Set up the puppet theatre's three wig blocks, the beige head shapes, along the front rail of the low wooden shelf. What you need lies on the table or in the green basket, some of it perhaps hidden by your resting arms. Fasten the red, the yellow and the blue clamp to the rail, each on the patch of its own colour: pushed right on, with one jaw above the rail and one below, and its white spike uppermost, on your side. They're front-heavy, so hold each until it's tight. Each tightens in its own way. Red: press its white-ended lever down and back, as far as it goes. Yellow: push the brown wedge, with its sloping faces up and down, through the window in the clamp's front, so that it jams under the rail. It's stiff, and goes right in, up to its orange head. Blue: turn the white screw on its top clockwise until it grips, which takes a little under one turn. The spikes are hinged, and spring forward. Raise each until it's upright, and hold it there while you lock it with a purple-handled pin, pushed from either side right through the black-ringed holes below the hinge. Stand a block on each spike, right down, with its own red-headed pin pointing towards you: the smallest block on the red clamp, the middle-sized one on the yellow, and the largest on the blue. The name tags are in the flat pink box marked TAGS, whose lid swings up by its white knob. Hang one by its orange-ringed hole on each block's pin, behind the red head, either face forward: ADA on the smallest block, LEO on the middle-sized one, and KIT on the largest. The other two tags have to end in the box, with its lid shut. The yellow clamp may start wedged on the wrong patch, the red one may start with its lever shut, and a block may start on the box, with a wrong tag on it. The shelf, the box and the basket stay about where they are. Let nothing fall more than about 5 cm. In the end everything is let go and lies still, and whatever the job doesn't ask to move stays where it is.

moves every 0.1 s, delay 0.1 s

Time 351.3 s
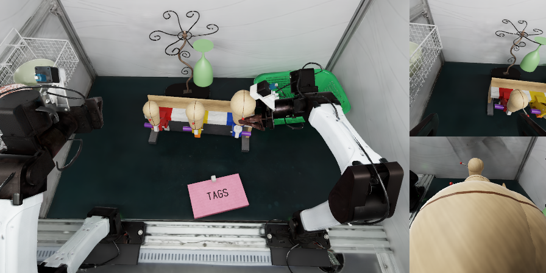C557 R526644363406533513511491599062 L424611347500536593600495501085

R500506502
R500507503
R500508503
R501508503
R501508503
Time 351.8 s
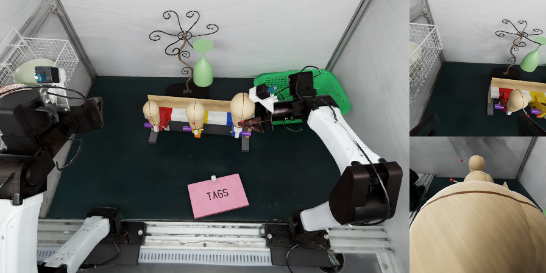C557 R526646363406533513511491599062 L424611347500536593600495501085

R501508503
R501508503
R501509503
R501509504
R501509504
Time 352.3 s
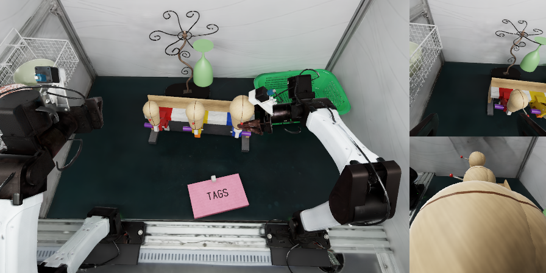C557 R526649363406533513511491599062 L424611347500536593600495501085

R501510503
R501512503
R501512503
R501513503
R501514503
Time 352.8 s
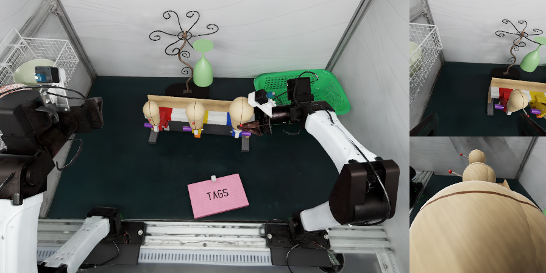C557 R526651363406532514511488599062 L424611347500536593600495501085

R502514503
R502515503
R502516503498501498490
R502516503498500498490
R503518503497501498490
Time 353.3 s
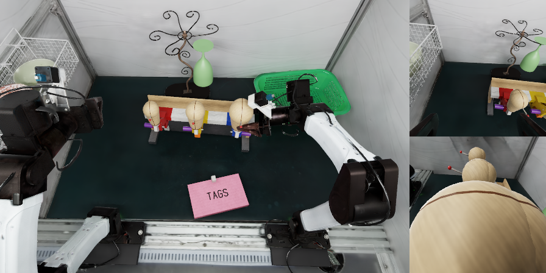C557 R526652363406531514511487599062 L424611347500536593600495501085

R504521502497501498490
R505522502496501498490
R500500500500500500490
R500500500500500500490
hold
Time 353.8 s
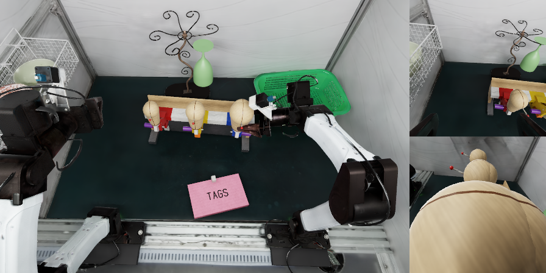C557 R526653363405529514510486598062 L424611347500536593600495501085

hold
R500504500
R500507501
R500508501
R500511501
R501514501
R503515501498500498490
R504518501496501496490
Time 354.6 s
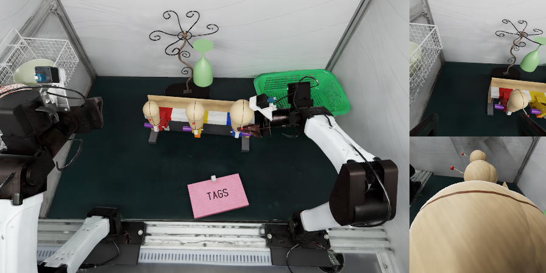C557 R526653363405528514510484598062 L424611347500536593600495501085

R504521501495501496490
R504521502495502495490
R504521502495502496490
R504521502495502496490
R504521502495502496490
R504521501494502495490
R504521501494502495490
R500500500500500500490
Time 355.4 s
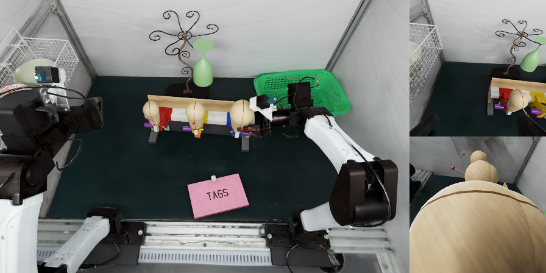C557 R526653363405528514509483598062 L424611347500536593600495501085

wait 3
R500504500
R500507500
R500508500
R501511500499500499490
R502514500498500497490
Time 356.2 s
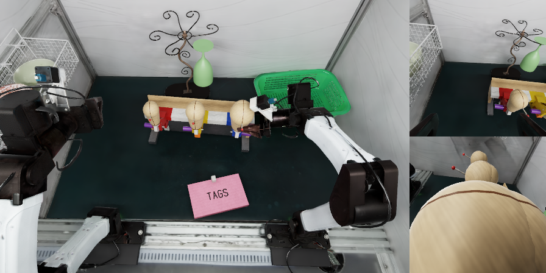C557 R526653363405527514510482598062 L424611347500536593600495501085

R503515500497500496490
R503518500497501496490
R504520501497502496490
R503521502496502496490
R503521502496502496490
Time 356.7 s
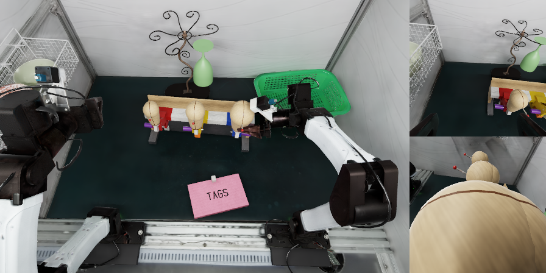C557 R526653363405527514509481598062 L424611347500536593600495501085

R503520502496502495490
R503520502495503495490
R503520502495503495490
R503520502495503495490
R503520502495503495490
R503520502495503495490
R503520502495503495490
R503523502495503495490
R503526502495503495490
R503527503495503494490
R503529503495503493490
R503532503494503492490
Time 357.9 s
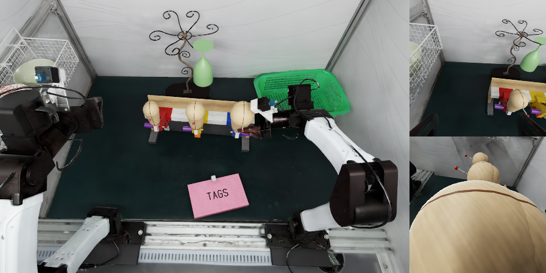C557 R526653362404526514509480598062 L424611347500536593600495501085

R503533503494503492490
R503536503494503492490
R503538504494503492490
R503539504493504491490
R503539504493504491490
R504539504493504490490
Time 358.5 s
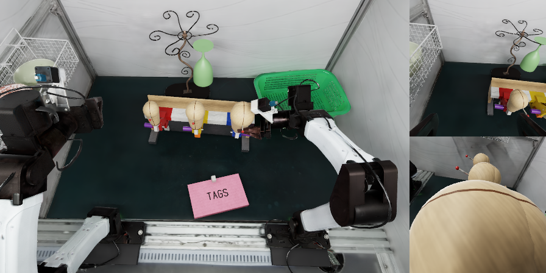C557 R526653362404525513508479597062 L424611347500536593600495501085

R504539504492504490490
R504539504492504490490
R504539504492505490490
R504539504492505490490
R504538505492505490490
R504538505492505490490
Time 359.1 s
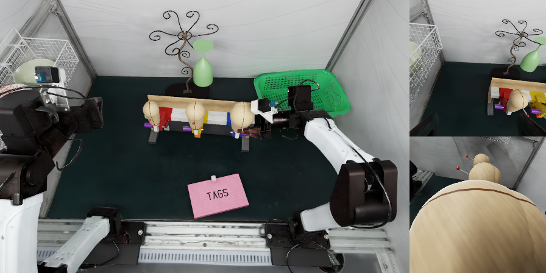C557 R526653362404525513508478597062 L424611347500536593600495501085

R504542505492505490490
R503544505492505490490
R503545505492505490490
R504548506491505489490
R505551506491506489490
R506552506490506488490
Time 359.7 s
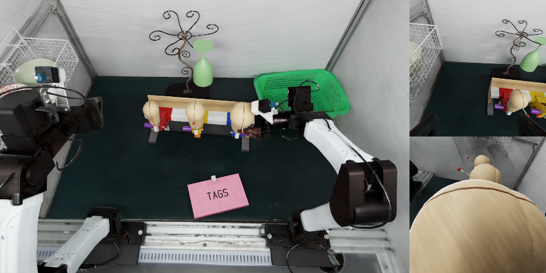C557 R526653362404523513507477597062 L424611347500536593600495501085

R507554506490507487490
R508557506488508486490
R508557506488508486490
R508557506488508486490
R508557506488509486490
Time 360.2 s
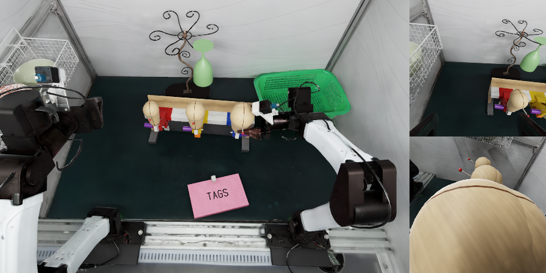C557 R526653362403521512507476597062 L424611347500536593600495501085

R508556506488509485490
R508557507487509485490
R508557507487509485490
R508557507487509485490
R508556507487509485490
R508557507487509485490
R508560507487509485490
R508562507487509485490
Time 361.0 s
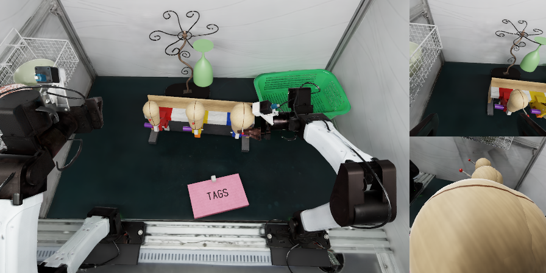C557 R526654362403521512507475597062 L424611347500536593600495501085

R508562507487509484490
R508563507487509483490
R508566507486509483490
R508567507486509483490
R509570507486510482490
R509572507486510482490
R511571507486511481490
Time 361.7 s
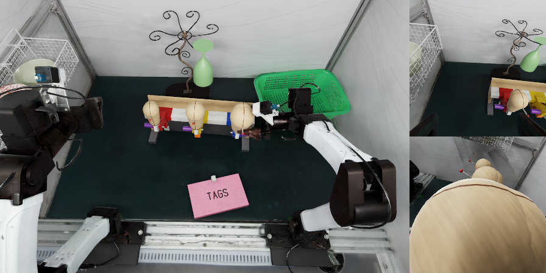C557 R526654361403520512506475597062 L424611347500536593600495501085

R512571506485512480490
R513571506484513479490
R513571506484513478490
R513571506483513478490
R513571506483513478490
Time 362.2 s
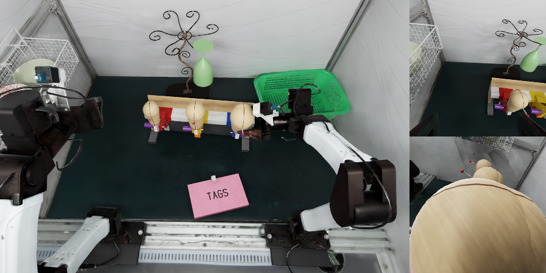C557 R526654361403519512506474596062 L424611347500536593600495501085

R512571507483512478490
R511571508483512478490
R510572508483512479490
R510573507483512480490
R510573507483512480490
R510571508484512480490
R512571507484512480490
R500500500500500500490
hold
R500506501
R501507502498501498490
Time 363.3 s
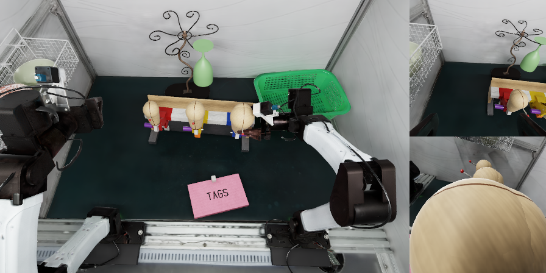C557 R526654361402519511506474596062 L424611347500536593600495501085

R501508502497501498532
R501507502498501498532
R500506502498501499522
R500505503
R500504503
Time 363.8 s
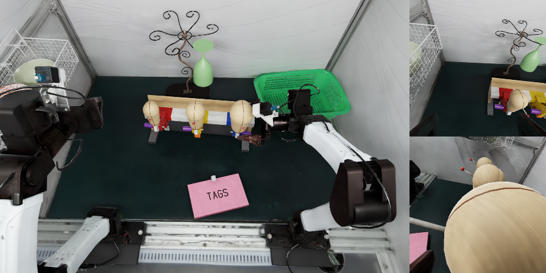C557 R526655361403520511506477597092 L424611347500536593600495501085

R500501503
R500499502
R500498502
R500498501
hold
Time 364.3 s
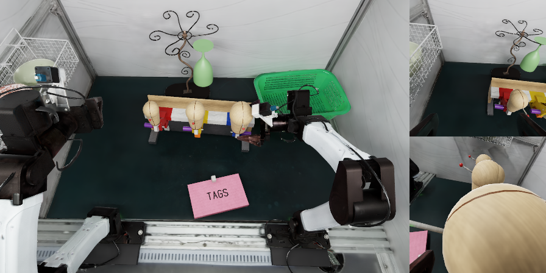C557 R526656362403521512507477597093 L424611347500536593600495501085

hold
hold
R507496499
R514494499
R524490497501499501500
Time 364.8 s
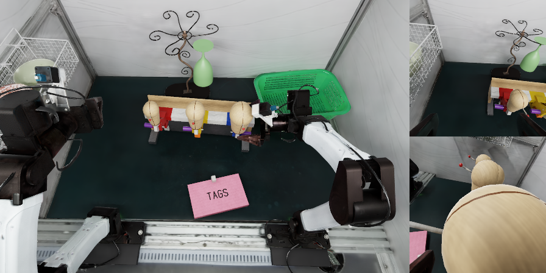C557 R527656362403521512507477597093 L424611347500536593600495501085

R531485495502498502500
R521462494502496503500
R508441492500495504500
R495422486499494504500
R489415481497494505500
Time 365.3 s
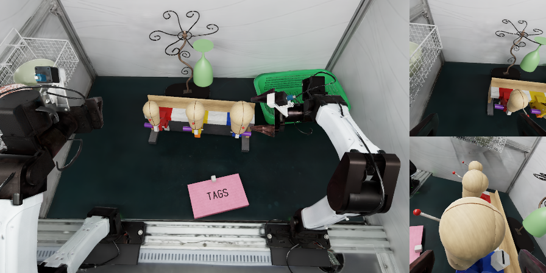C557 R535643365403521514507470595093 L424611347500536593600495501085

R485418474493494505491
R484421469490495505491
R483425462486495504482
R483427455484495503482
R477441445474495499482
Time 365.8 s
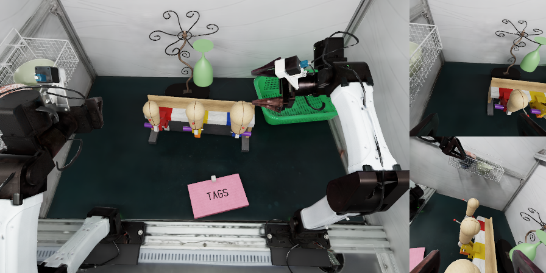C557 R529609358402517509502465594075 L424611347500536593600495501085

R472456440462496496482
R469488447451499490482
R471509456445502484482
R474529467445506478486
R475540474447508475492
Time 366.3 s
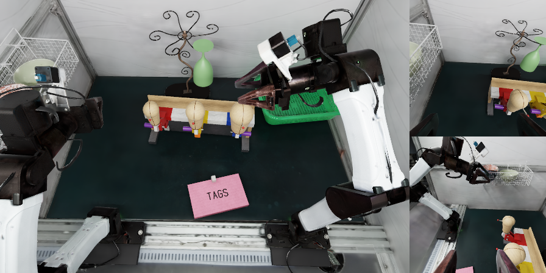C557 R516597338403523491493507600042 L424611347500536593600495501085

R477553477450511471500
R479561479453512468500
R482565477458513466500
R485566477463514465500
R488572477468516463500
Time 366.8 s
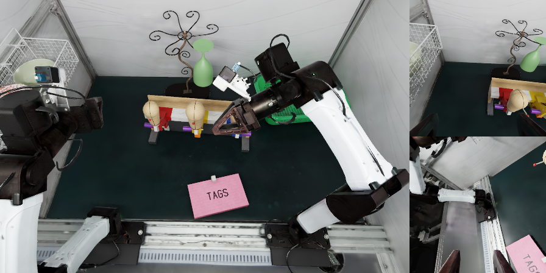C557 R504619328415546475513565575037 L424611347500536593600495501085

R491575477472518461500
R496578481479520459500
R500579486485521459500
R503581498494523459500
R505585508501523459500
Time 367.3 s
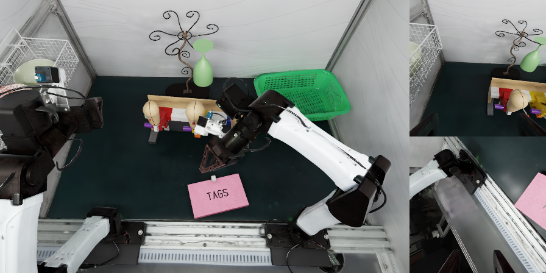C557 R500650316441573465559569543037 L424611347500536593600495501085

R507587524510522462500
R510585536517521464500
R513579549524519468500
R515573556529516470500
R516559553528512475500
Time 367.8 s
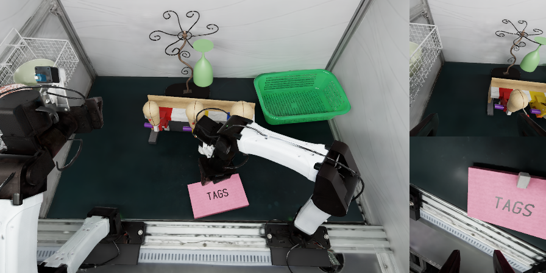C557 R502684323475595482591529529037 L424611347500536593600495501085

R516547547526509479500
R512526533519506487500
R508511521513503492500
R506502512508501495500
R506501507505500496500
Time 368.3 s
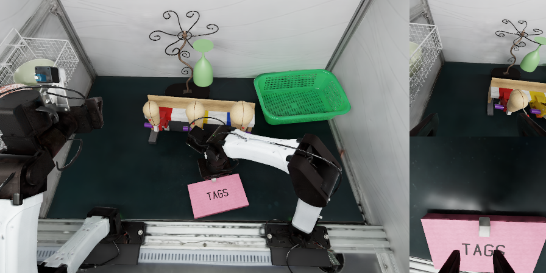C557 R506698335493600504597506524037 L424611347500536593600495501085

R506501504503500496500
R505501502503500497500
R505501501502500497500
R504501500
R504501500
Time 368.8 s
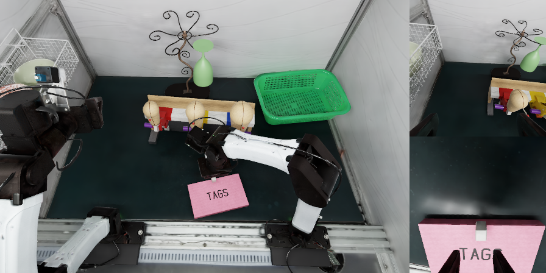C557 R506698336495600507597503524037 L424611347500536593600495501085

R503501499
R503501498
R502501498
R501501499
R500500499
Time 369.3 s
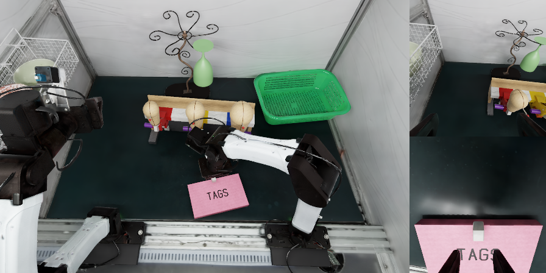C557 R507698336497600508597501524037 L424611347500536593600495501085

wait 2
R500507500
R501513500
R500519501
R498519503501500501500
R495516506
R494512507502500502500
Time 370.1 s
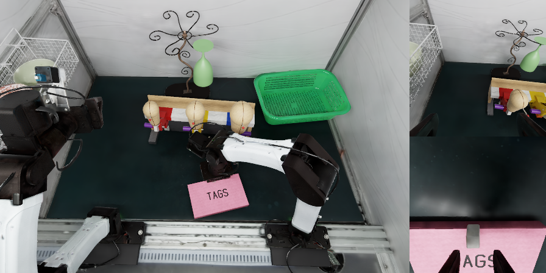C557 R509704335499600506597499524037 L424611347500536593600495501085

R494507507502500502500
R496507506
R497508505
R498510505
R498510505
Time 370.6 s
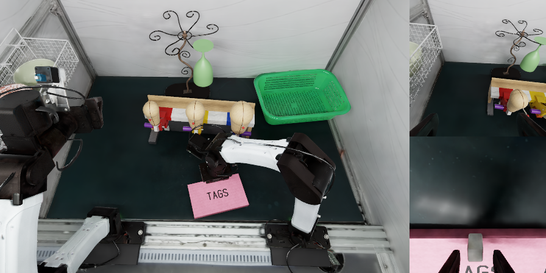C557 R508707335498600507597500524037 L424611347500536593600495501085

R497507505
R497503506
R497502505502500502495
R498501505502500501495
R499501504502500501495
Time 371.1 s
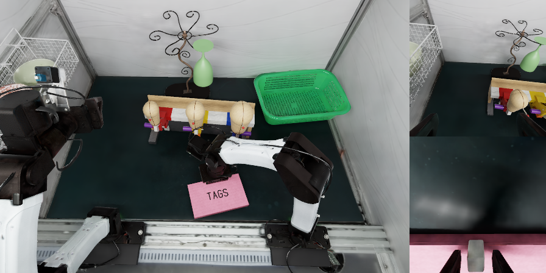C557 R508709336498600507597500524034 L424611347500536593600495501085

R498500505501500501495
R499500504501500501495
R499500503501500501495
R499500501501500501495
R500500500500500500495
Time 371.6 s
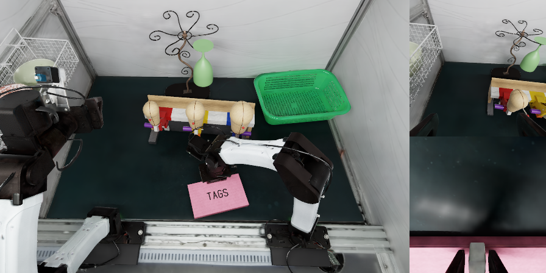C557 R507709336497600508597501524026 L424611347500536593600495501085

R500500500500500500495
R500500500500500500495
R500500500500500500495
R500500500500500500495
R500500500500500500495
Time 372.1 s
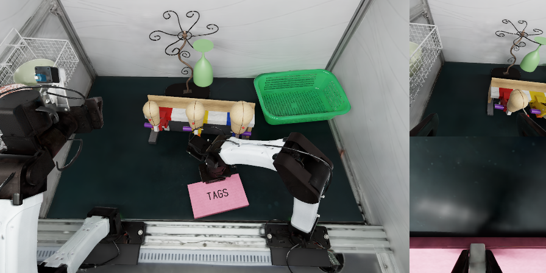C557 R507710336497600508597501524018 L424611347500536593600495501085

R500500500500500500495
R499500500499500500495
R499500500499500500495
R499500499499500500495
R499500500500499500509
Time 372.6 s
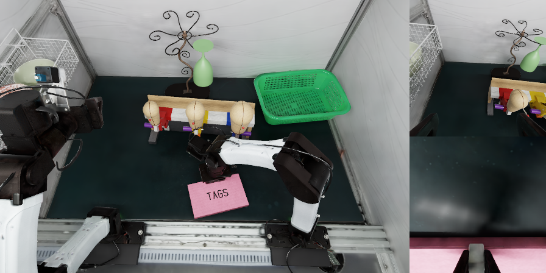C557 R507710336498600509597500524016 L424611347500536593600495501085

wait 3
R499493498501499501500
R499486495502499501500
R501474491505499502500
R504461488508500503500
R506451479510500504500
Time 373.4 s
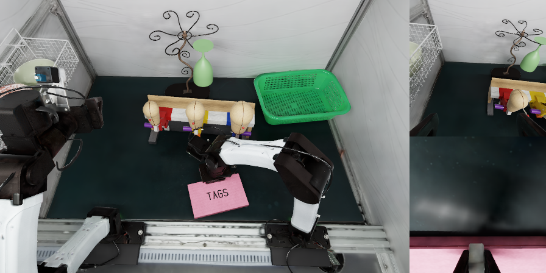C557 R507708336498599510597500524016 L424611347500536593600495501085

R509448473511501505500
R511455467511501504500
R513461464510502504500
R514469460509503504500
R515474457509503504500
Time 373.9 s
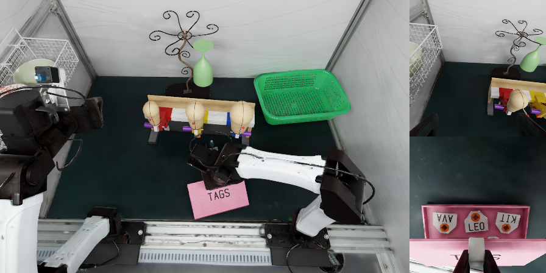C557 R510691327494596527596499527016 L424611347500536593600495501085

R513484468505503503500
R513489467505504503500
R515493464505504503500
R512495468504503503500
R514499464504503504500
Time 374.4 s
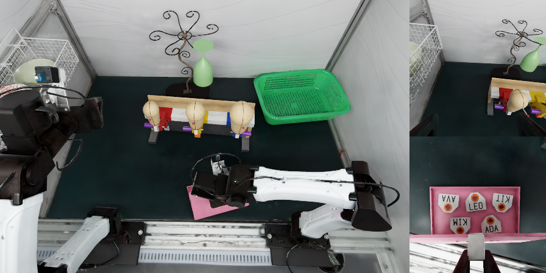C557 R513684314491592538596498527016 L424611347500536593600495501085

R515503463504504504500
R513504469503504503500
R513509466503504504500
R513512468504505504500
R512512470503504504500
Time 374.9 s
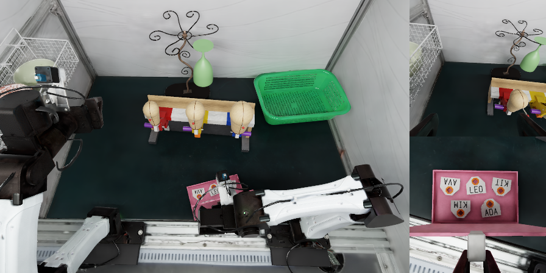C557 R516684302489588546596498527016 L424611347500536593600495501085

R511515474502504504500
R509515481502506504500
R508516483503505503500
R507513487504505504500
R505507493504505505500
